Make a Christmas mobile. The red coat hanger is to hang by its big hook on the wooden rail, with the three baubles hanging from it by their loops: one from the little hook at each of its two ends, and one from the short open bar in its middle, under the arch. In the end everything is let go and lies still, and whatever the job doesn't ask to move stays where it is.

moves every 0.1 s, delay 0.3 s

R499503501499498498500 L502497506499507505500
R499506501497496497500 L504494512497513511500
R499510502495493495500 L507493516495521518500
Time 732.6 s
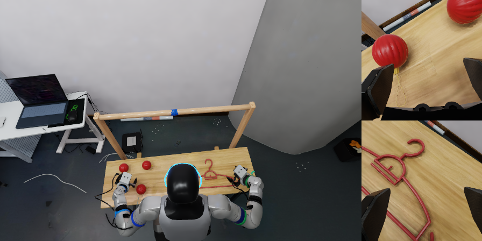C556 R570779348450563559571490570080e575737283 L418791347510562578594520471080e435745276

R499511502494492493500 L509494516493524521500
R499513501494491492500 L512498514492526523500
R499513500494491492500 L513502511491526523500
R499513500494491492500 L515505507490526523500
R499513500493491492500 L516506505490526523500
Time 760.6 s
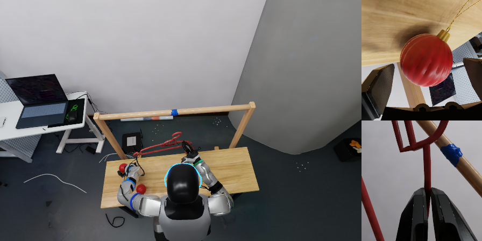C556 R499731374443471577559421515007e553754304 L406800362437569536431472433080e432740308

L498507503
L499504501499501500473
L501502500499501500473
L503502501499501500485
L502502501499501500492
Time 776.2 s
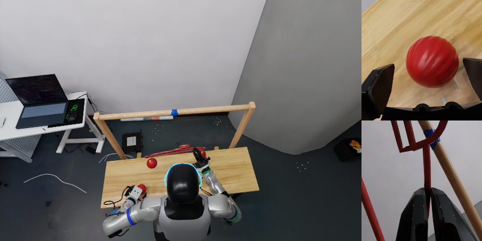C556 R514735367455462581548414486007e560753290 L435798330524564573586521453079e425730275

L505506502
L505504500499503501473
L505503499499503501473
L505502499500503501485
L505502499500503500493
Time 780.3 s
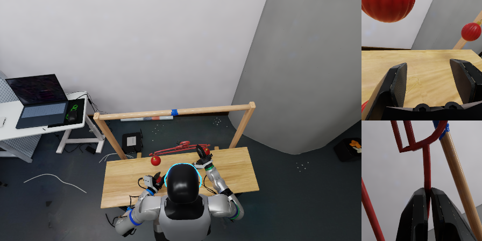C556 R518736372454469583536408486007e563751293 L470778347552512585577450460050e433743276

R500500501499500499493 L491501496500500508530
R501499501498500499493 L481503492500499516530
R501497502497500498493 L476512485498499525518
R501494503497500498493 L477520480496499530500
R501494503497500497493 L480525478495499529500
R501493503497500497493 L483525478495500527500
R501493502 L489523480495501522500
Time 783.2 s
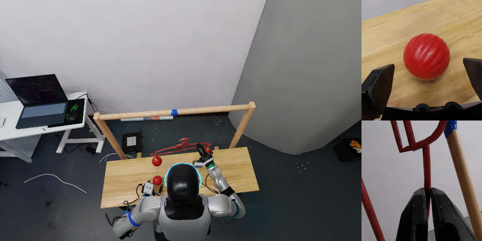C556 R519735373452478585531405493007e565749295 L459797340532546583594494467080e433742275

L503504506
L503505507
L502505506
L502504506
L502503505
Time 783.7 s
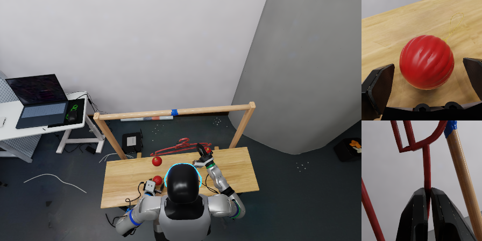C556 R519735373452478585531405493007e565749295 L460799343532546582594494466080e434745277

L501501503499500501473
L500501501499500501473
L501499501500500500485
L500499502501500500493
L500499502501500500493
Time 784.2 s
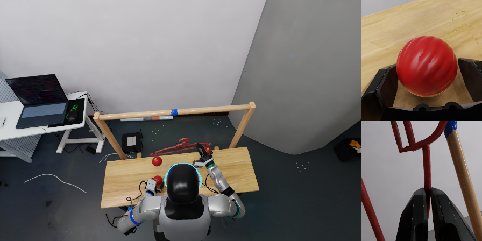C556 R519735373452478585531405493007e565749295 L461801344533548582594494466060e435746278

L500499502501500500493
hold
hold
hold
hold
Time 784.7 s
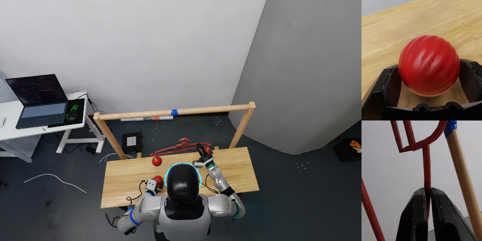C556 R519735373452478585531405493007e565750295 L461801344533547582594494466060e435747278

R501499502499501500493 L507485506504500493490
R502499503 L514471512509499485490
R503498504500502499493 L522455518513498475490
R503498505500503499493 L522449520514496470490
R504499506500503498493 L524446520514496467490
R504498506500503498493 L523445520515496466490
R504498505500503498493 L522444520515497466490
R505499506499503498493 L520444518515497466490
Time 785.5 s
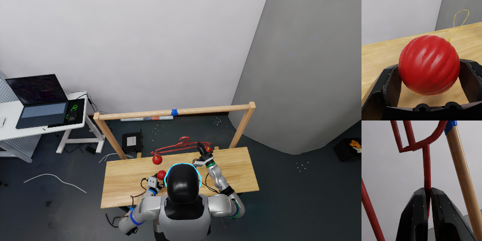C556 R520734375454479586530405493007e564750296 L471785350543520588589472463060e438749278

R503498503 L517449517513497469490
R501498501 L514454516511498471490
R500499499 L511465513508499477490
R500499498499499499493 L508472511506499481490e516509506
L504484506503499488490
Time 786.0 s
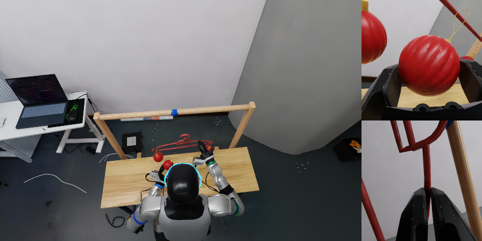C556 R521733377456480588528404493007e564750297 L480763358540480590570444456060e445754280

L501491503501500494490
L499496502
L499497501
L499498501
L499497501
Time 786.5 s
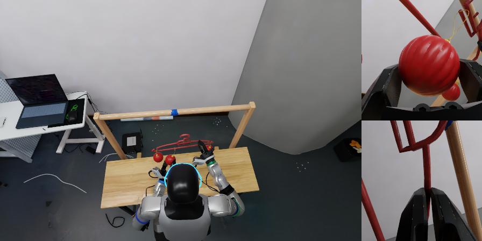C556 R521733377456481588528404493007e564749297 L483757361535469588561437453060e449757282

L499498501
hold
hold
hold
hold
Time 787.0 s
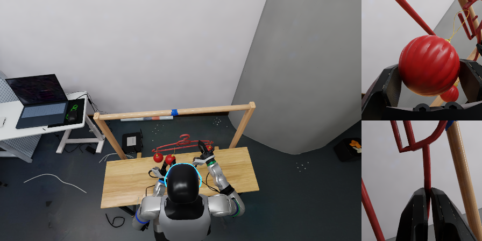C556 R521733376455481588527404494007e565749297 L482756361535469588560435453060e449757283

L500497506
L500495512500499499490
L503497512
L506500509
L509502505
L512502502
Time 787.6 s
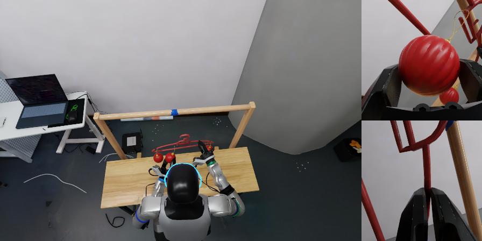C556 R521733376455481588527404494007e565749297 L483754364534467588560435453060e449757285

L515502500
L516502500
L516501500
L516502500
L515501500
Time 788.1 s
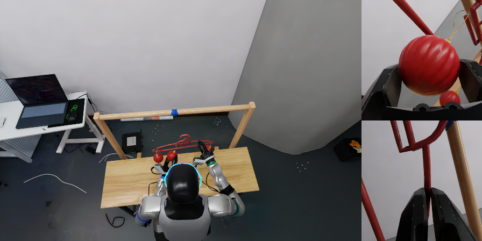C556 R521733376456482588527404494007e565749297 L486755366532468589559433455060e452758287

L515501500
L512501499
R499499500 L511501499
L511500500501502502490
L510500500
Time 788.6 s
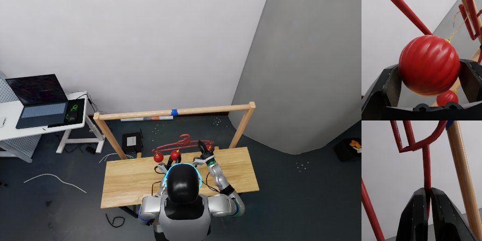C556 R521733376455482588527404494007e565749297 L491755367533468589559433455060e455759288

R497494499502499501493 L506496500504504502490
R495490498504499502493 L502492501507506501490
R496491498503499502493 L501493501506505501490
R498496500 L499498501502502500490
hold
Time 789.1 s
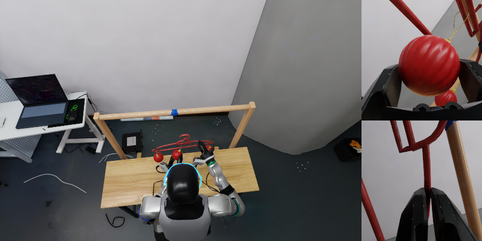C556 R520732376455480587528404492007e565749297 L493754367537465586558437449060e456759290

hold
hold
hold
hold
hold
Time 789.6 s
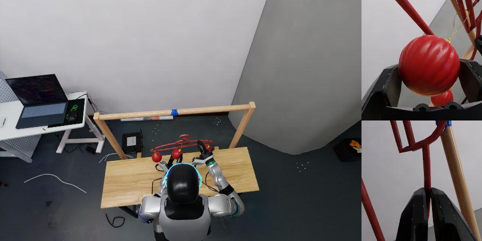C556 R520731376455478587529405492007e564750298 L492753368538463585558438447060e455759291

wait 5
L500500500500500500521
L500500500500500500521
L500500500500500500514
hold
hold
hold
hold
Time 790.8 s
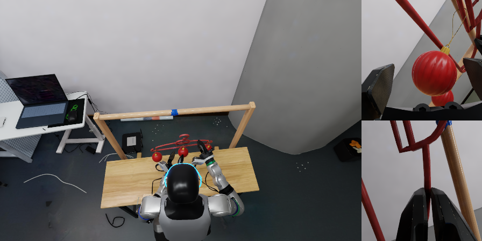C556 R520731376455478587529405491007e564750298 L492753368538463585558438447080e455759291

R501501500 L494505489501501501500
R501502500 L488510477
R508512503499501498493 L477509472505507509500
R514521506497502497493 L472503473510513517500
R518529505494503496493 L467501476512517524500
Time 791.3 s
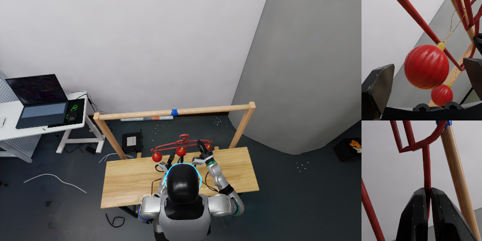C556 R520731376455478586529405491007e564749297 L491756364540465585558438447080e451757289

R518531502494502496493 L467501477511517525500
R517531499495501498493 L466501480509518525500
R515530498496500499493 L466500483507519524500
R512528494494497500493 L465500488505519525500
R510528490492495499493 L463501491505518526500
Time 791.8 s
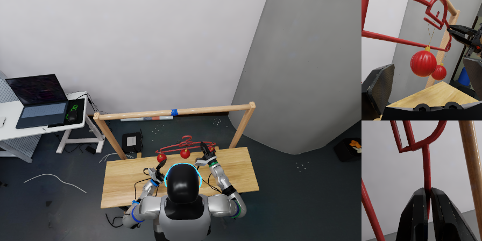C556 R526742377456486589523403496007e567748295 L478757352571473565557468424080e436748285

R501521485492491499493 L470502494504516523500
R494514482494488500493 L476502496503514520500
R490507483496487501493 L484502498501510515500
R490505485496489501493 L488502498501508513500
R494503491497494501493 L492502500501504508500
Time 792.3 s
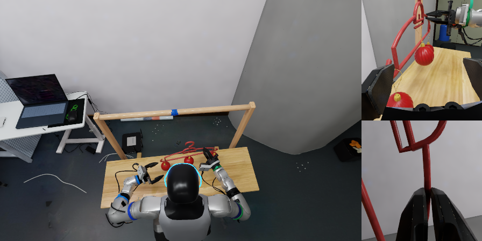C556 R528752373447495585520402507007e570745292 L467758347592500538538490408080e426736288

R498503495498497501493 L494501502501501506500
R500502498 L495500503501499504500
R501502499 L495500503501499503500
R502501500 L495500503502499503500
L494500503502499503500
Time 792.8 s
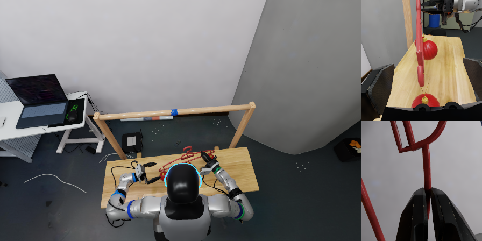C556 R525754369439497579520403511007e572743292 L466758346595508531531492405080e424733291

L496499503502499503500
L497499502
hold
hold
hold
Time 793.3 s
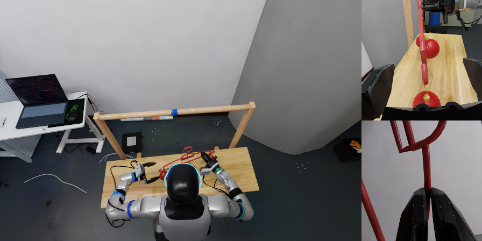C556 R525754369439497579520403512007e572743292 L465758346594510531532494405080e424732291

hold
L510503505500500499460
L519505510501500498460
L518506508500501498471
L517506505499501499491
L516505504
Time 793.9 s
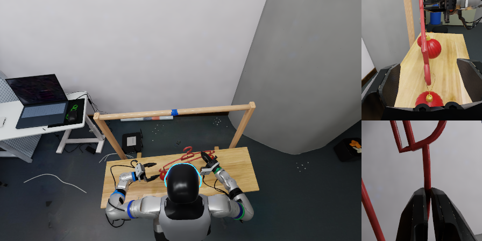C556 R526754369439497579520403512007e572743292 L468758349594508532532496405042e424734292

L518503504
L514503502
L512502501
L511502501
L512501501
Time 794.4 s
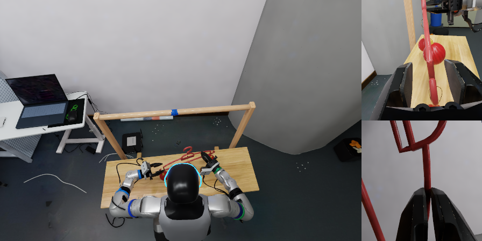C556 R526754369439497579520403512007e572743292 L473760351594508532532496405037e426737294

L512501502
L511501502
L511501502
L509501500499501500463
L506501499499501499463
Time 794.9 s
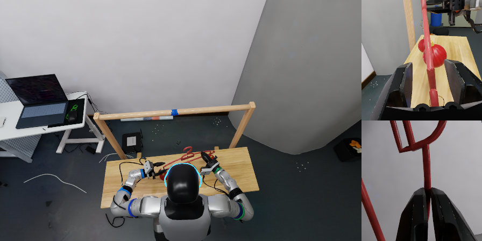C556 R526754369439497579520403512007e572743292 L476760352594509532533496406037e427738295

L504501499499501499479
L503500499499501499493
L503500500500500499493
L503500500500500499493
L503500499
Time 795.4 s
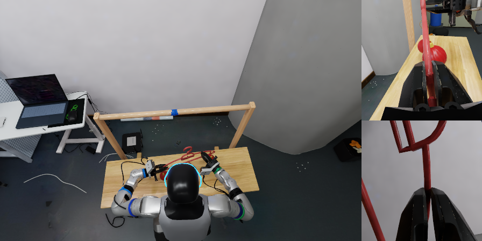C556 R526754369439497579520403512007e572743291 L478760352594509532532495405008e427738296

L502500499
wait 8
R499500499500500500527
R499500499500500500527
R500500500500501500520
R502502501 L499499501
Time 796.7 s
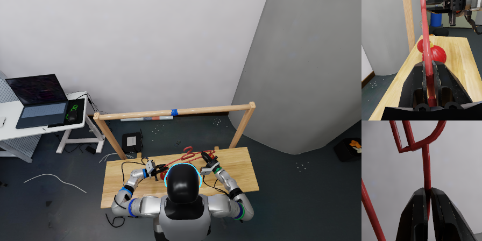C556 R526754369439497579520403512014e572743291 L479761352594508532532495405008e427739296

R502502501
R502501500
R501501500
R510501488 L498500501
R518500477 L498500501
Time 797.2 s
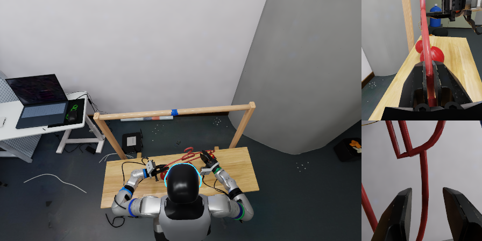C556 R525754369439497579521403512033e572743290 L479761352595508532532495405008e427739296

R510491481503498502500 L493499506500492501493
R496480494506496504500 L488497511500484501493
R487476501507495506500 L484495513501479500493
R486477501507495506500 L483493515502477499493
R486477500507495506500 L481491515502476499493
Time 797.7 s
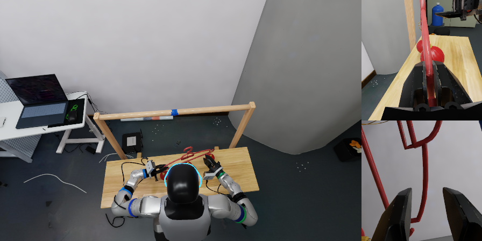C556 R529753363439496579521403511034e574740286 L477761353592510539539495408008e427738294

R486478499507495506500 L480490514502476499493
R485478499507495506500 L479490513502477499493
R485478499507495506500 L478490513502477499493
R485478498507494505500 L477490513502476500493
R485478498507494505500 L477490511501476500493
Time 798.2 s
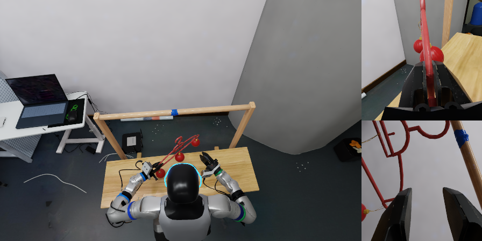C556 R522743363434482573528404502034e573742289 L467759359570510571572496430008e425735287

R486477498507494506500 L476490509501477500493
R486477497506495506500 L476491507501477501493
R486478497506495506500 L475491506501477501493
R486478497506494506500 L475490505501477501493
R486478498506494505500 L475490504501477501493
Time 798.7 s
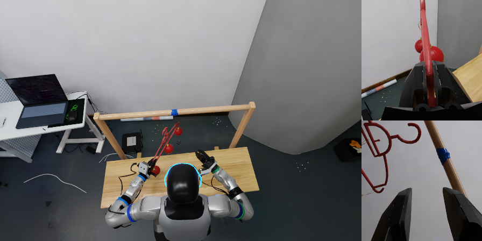C556 R517734363430471565534406495034e571743293 L457756362542510590591496458008e425733283

R486478497506494505500 L475489502501477501493e504505492
R487479496506495505500 L476489500501479502493
R488481497505495505500 L477488499501480503493
R492487498504497503500 L484490510502487503493
R495492499502498502500 L490493521501492502493
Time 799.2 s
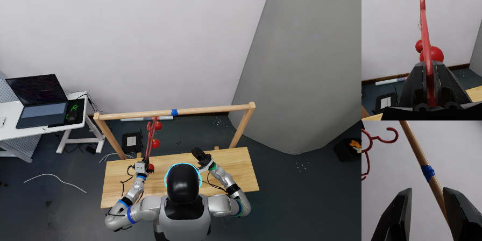C556 R511725362428460556542410489034e570745297 L446753363508510599600496492008e425734281

R498496499 L494494531500497501493
R498497499 L495499534497498500493
R499497499 L496493531496499499493
R499498500 L496486528497499499493
R499498500 L497491516497500500493
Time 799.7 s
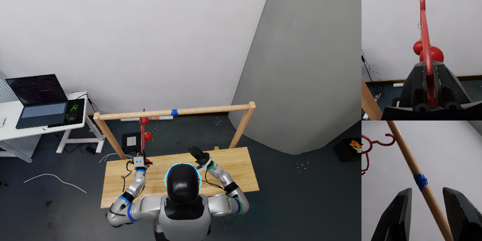C556 R509722361428456553544411487034e569745299 L441746373495506600600500505008e426736287

L497487509
L497483504
L498476504
L498480503
L499483501
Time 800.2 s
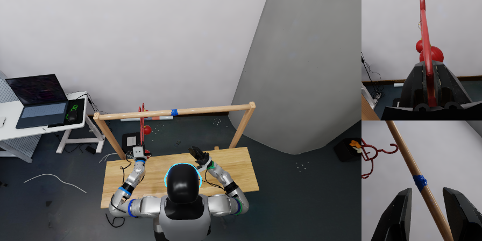C556 R508721361428456553544411487034e569745299 L441740381496509600600500504008e425734295

L499485500
L499486500
L498487500
L498488500
L498487500
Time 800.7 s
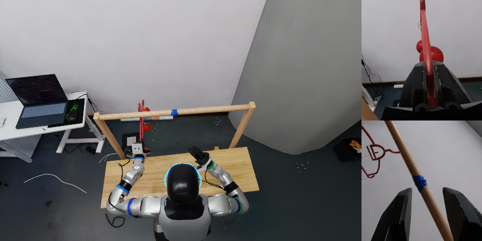C556 R508721361428456553545411487034e569745299 L441734381496509600600499504008e423730296

L498488500
L498491501
L498494501
L498495501
L498496501
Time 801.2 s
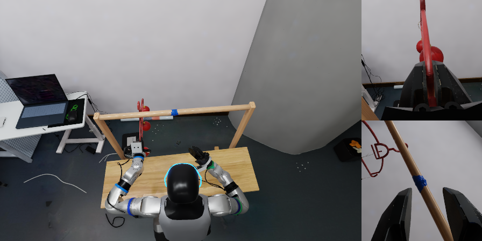C556 R508721361428456553545411487034e569745299 L441731381496509600600499504008e423729297

L498496501
L498496501
L498497500
L498498500
hold
hold
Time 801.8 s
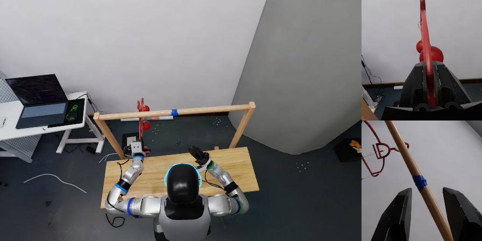C556 R508721361428456553545411487034e569745299 L441730381496508600600499504008e423728297

hold
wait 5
L500497494
L500495487
L502495484
L503494486501500499493
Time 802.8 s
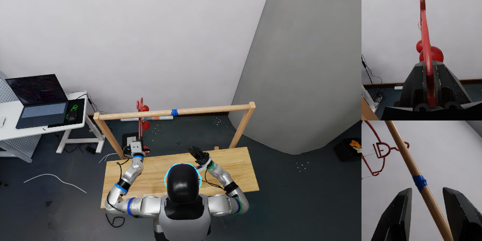C556 R508721361428456553545411487034e569745299 L440730381495509599600500505008e423728296

L503496488
L503500489
L502502489
L502503489
L501505489
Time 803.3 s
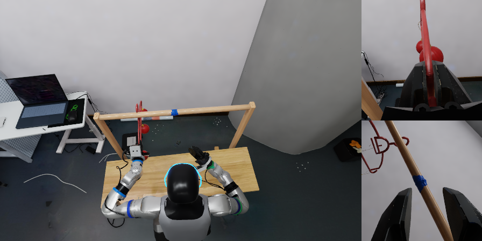C556 R508721361428456553545411487034e569745299 L440730374495510599600499505008e422726291

L501506489
L501504493
L501504494
L501503495
L501505494
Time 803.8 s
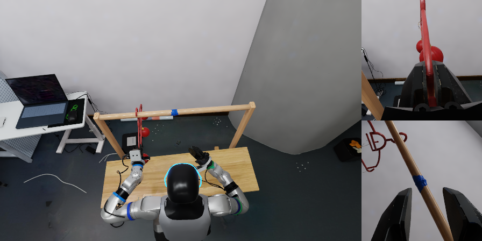C556 R508721361428456553545411487034e569745299 L441732370494510599600498506008e422727286

L502505496
L502507498
L502509499
L501507499
L501504499
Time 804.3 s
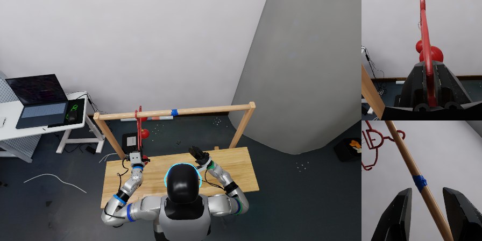C556 R508721361428456553545411487034e569745299 L440734368494509599600498506008e422728284

L502501499
L501502499
L501502499
L502502499
L501502499
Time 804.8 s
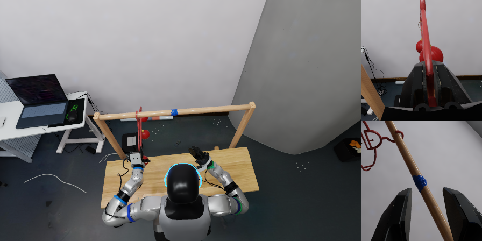C556 R508721361428456553545411487034e569745299 L440735368494509599600498506008e423729284

L501501500
L501501500
hold
hold
hold
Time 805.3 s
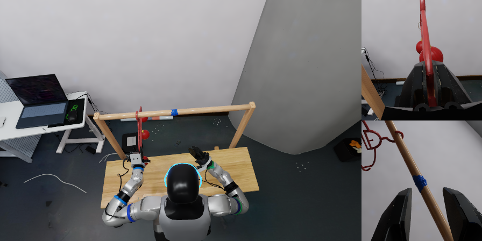C556 R508721361428456553545411487034e569745299 L440736368494508599600499506008e423729284

L501501500499499500540
L501501500499499500540
L500501500499499500540
L499501500499500500523
L499501500500500500509
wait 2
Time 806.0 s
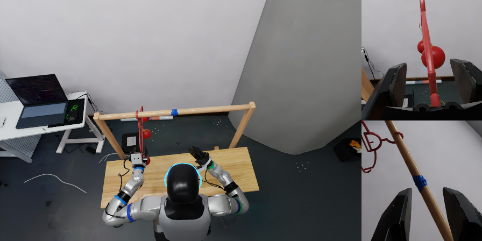C556 R508721361428456553545411487034e569745299 L441736368494509599600499506058e423729284

hold
hold
L498500487502500499500
L497500475504499499500
L499495479505500500500
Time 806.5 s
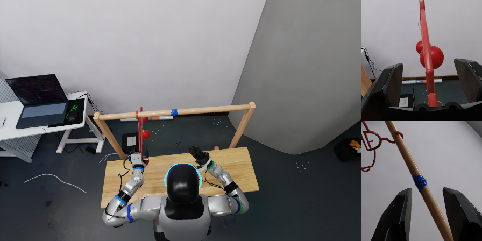C556 R508721361428456553545411487034e569745299 L441736368494509599600499506060e423729283

L503490483509502500500
L504493482508503499500
L504497479508503498500
L506494483507504499500
L505496489505503500500
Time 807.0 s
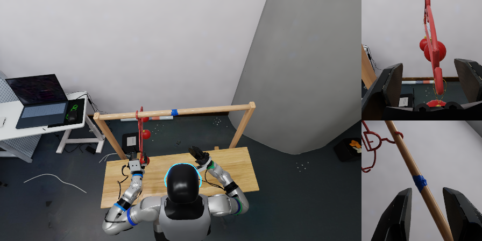C556 R508721361428456553545411487034e569745299 L439738359492505600600496508060e425729274

L505497491504503500500
L503498491503502499500
L503500490e502494492
L503501490501501499500e501493494
L504500491502502499500
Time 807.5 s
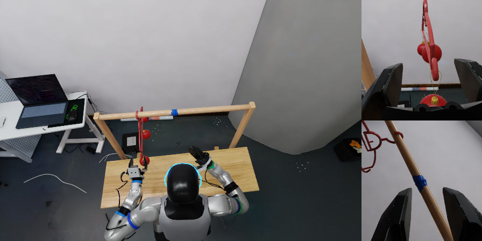C556 R508721361428456553545411487034e569745299 L440736354496497600600494504060e428729267

L504500491
L503501494
L503502496
L503501498
L503501498
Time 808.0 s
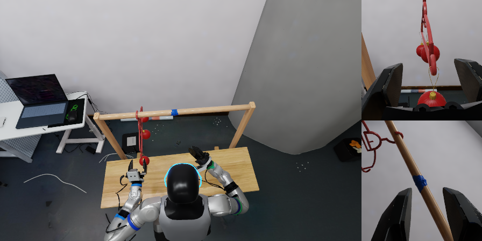C556 R508721361428456553545411487034e569745299 L440736350496496600600494503060e429728264

L503502498
L502502498
L502502498
L502501499
hold
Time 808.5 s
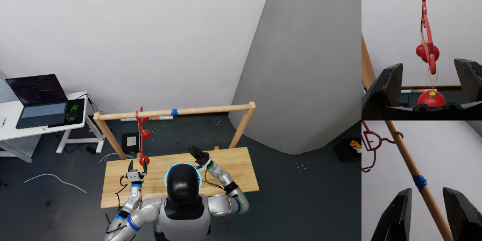C556 R508721361428456553545411487034e569745299 L441736350497495600600494503060e430728264

hold
hold
hold
hold
hold
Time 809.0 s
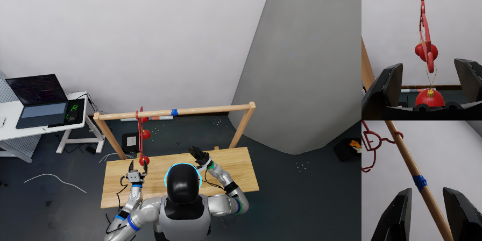C556 R508721361428456553545411487034e569745299 L441736350497496600600493502060e430727263

hold
hold
hold
hold
hold
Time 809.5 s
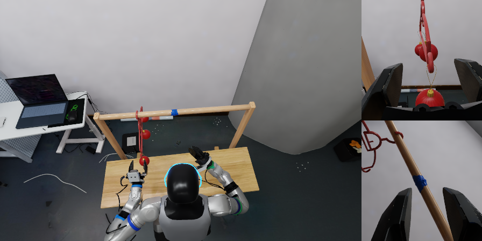C556 R508721361428456553545411487034e569745299 L441736350497496600600493502060e430727263

hold
hold
hold
